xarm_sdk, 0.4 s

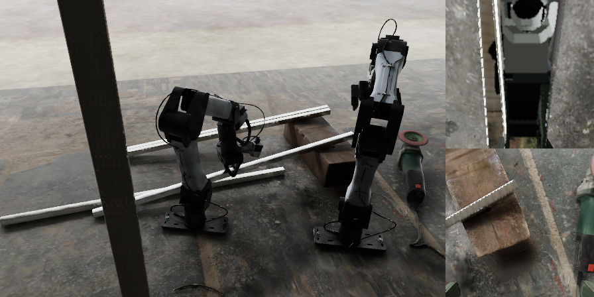R 272 -278 306, 47 -2 -88, -1 -100 2, 92. L 203 143 68, 5 -11 -99, -89 -45 1, 25. Camera -855 15 836, 84 13 -53, 15 -99 0
right.set_servo_cartesian([272.3, -277.8, 305.9, 179.0, -27.8, -0.2])
right.set_gripper_position(850)
left.set_servo_cartesian([202.6, 142.8, 68.4, 179.5, -6.7, -63.0])
left.set_gripper_position(235)

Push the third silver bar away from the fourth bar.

right.set_servo_cartesian([272.4, -277.8, 306.1, 179.0, -27.9, -0.3])
left.set_servo_cartesian([215.8, 148.1, 110.7, 179.4, -6.6, -63.6])
left.set_gripper_position(458)
